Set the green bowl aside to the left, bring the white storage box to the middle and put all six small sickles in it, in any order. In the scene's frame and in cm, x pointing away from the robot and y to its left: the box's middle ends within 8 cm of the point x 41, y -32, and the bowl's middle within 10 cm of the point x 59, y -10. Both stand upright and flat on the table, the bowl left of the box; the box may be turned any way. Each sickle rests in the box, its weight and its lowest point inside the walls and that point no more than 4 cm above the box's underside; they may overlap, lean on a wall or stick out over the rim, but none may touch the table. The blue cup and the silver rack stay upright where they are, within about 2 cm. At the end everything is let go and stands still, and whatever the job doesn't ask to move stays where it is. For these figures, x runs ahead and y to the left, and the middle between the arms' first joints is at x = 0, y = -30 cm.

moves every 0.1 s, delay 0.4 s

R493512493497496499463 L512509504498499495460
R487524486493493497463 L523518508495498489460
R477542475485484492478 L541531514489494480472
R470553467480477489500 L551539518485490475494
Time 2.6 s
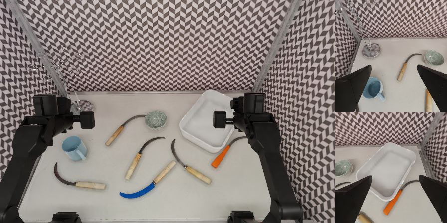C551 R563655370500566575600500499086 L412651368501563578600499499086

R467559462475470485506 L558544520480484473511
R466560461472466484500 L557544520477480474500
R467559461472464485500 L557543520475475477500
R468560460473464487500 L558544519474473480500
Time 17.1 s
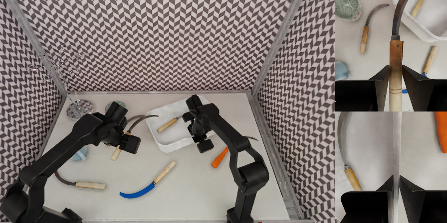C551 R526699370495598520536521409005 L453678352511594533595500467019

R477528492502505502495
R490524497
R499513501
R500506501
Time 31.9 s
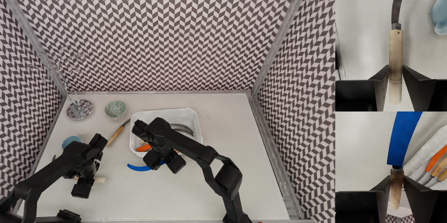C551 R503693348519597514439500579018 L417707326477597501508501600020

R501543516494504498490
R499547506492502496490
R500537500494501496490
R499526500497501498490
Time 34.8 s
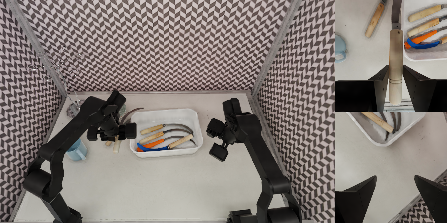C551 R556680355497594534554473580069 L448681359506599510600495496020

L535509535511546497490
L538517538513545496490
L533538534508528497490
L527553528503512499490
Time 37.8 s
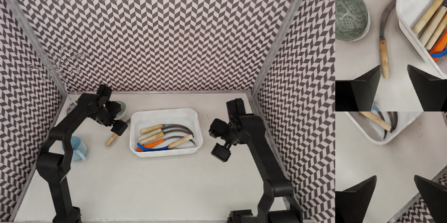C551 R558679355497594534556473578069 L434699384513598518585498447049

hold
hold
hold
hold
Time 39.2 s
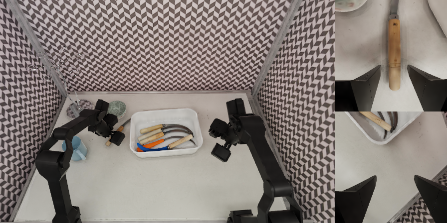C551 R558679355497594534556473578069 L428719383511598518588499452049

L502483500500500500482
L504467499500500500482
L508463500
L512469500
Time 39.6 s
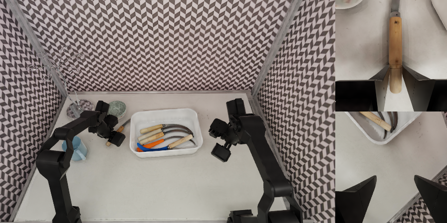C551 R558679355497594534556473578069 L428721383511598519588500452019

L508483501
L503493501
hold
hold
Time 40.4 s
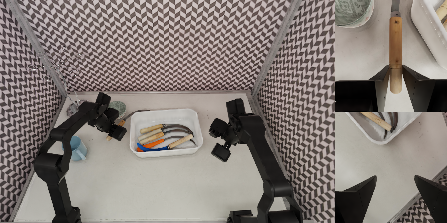C551 R558679355497594534556473578069 L431707383511598519588500452019

L512463498500504500490
L524462496499508500490
L546476493498520500490
L560492491497529501490
L569500489497535502490
L569499489497535502490
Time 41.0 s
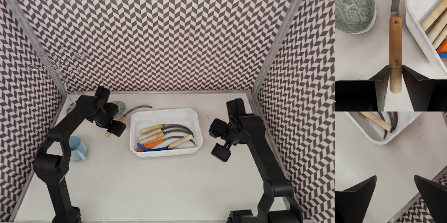C551 R558679355497594534556473578069 L434697383511598518586500450019

L557509491498525501490
L545521493498515500490
L524537497499505500490
L510545499
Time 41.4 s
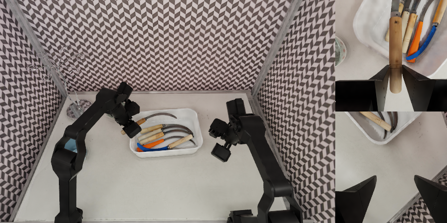C551 R558679355497594534556473578069 L458693380515598509560498420019

L502539500
L500526501
L500512502500500499516
L500506500499500500516
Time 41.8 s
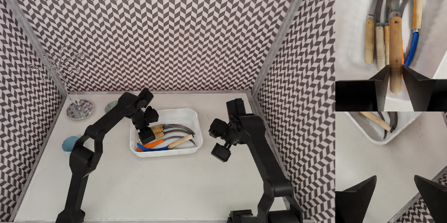C551 R558679355497594534556473578069 L473703377516599503543496410019

L500502500500500500515
hold
hold
hold
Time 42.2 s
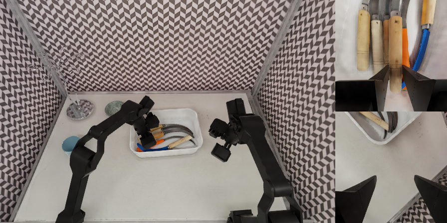C551 R558679355497594534556473578069 L474712378517599503543496410028

hold
L498487499
L496474498
L480462491505499500537
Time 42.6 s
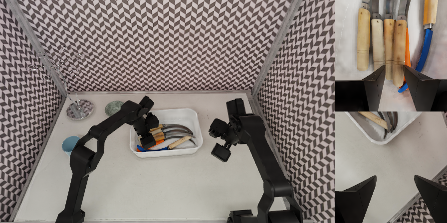C551 R558679355497594534556473578069 L473712378517599504544496410032

L464458482508499500537
L451461476513499501523
L446463473515498502500
L448470474514498503500
L454475477512499503500
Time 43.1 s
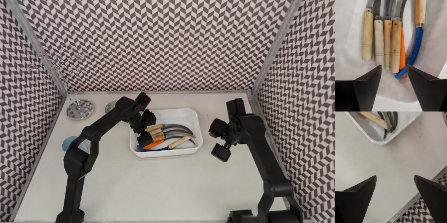C551 R558679355497594534556473578069 L469701375517598507544499410057

L468483483507499503500
L478488488504499502500
L490494494
L496498498
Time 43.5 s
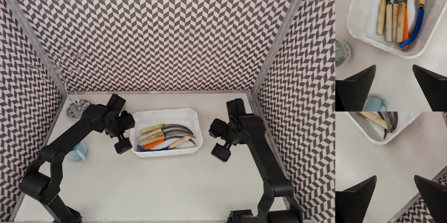C551 R558679355497594534556473578069 L448687365513596526546517413069

hold
hold
hold
hold
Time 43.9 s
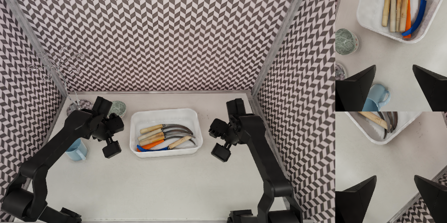C551 R558679355497594534556473578069 L441682361511594531546523414069

hold
hold
hold
hold
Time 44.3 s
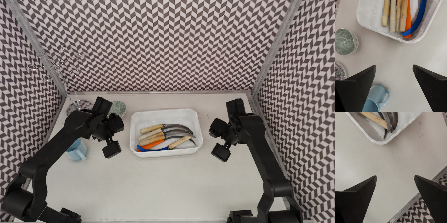C551 R558679355497594534556473578069 L441683360511594531546523414069

hold
hold
hold
hold
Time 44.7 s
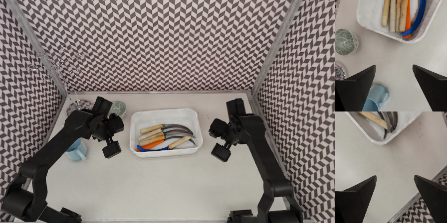C551 R558679355497594534556473578069 L441683360511594531546523414069

hold
hold
hold
hold
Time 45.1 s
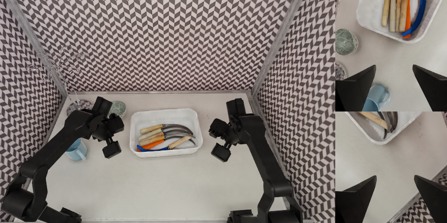C551 R558679355497594534556473578069 L441683360511594531546523414069

done
